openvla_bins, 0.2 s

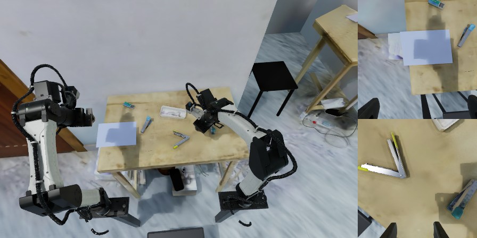R 102 36 950, -23 33 92, 66 -64 40, 38. L -388 2 775, 1 9 100, 100 -4 -1, 94. Camera 959, -2 -55 -84

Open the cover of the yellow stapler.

116 133 138 125 123 117 103 128 128 128 128 128 128 255
